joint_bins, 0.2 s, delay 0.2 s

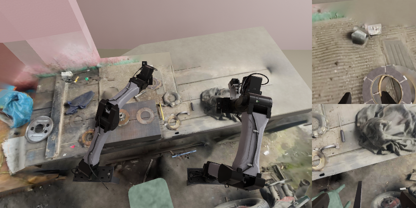R joints -14 76 98 -85 -4 -11, 270 -362 299, 44 -2 -90, -4 -100 0, 92. L joints -29 145 128 -29 -22 -21, 599 48 90, 75 1 -66, 1 -100 -1, 39. Camera -95 -46 976, 48 2 -87, 2 -100 -1

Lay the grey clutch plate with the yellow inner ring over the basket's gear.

128 128 128 128 128 128 255 128 128 129 127 128 128 104
